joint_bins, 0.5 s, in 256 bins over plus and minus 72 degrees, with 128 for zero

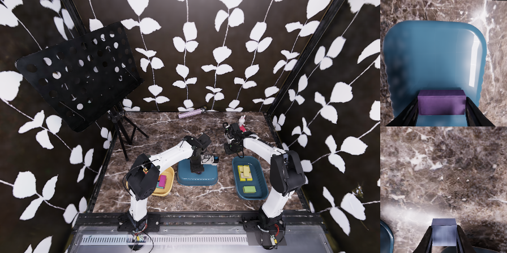R joints 18 105 74 -44 3 5, 374 -189 58, 25 4 -97, 22 -98 2, 29. L joints -46 108 87 -60 8 44, 253 8 88, -2 -20 -98, -100 1 2, 62. Camera -101 71 899, 62 -2 -78, -1 -100 2

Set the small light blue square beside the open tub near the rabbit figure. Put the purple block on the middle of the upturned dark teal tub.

128 133 129 128 128 128 52 128 128 127 128 128 128 139
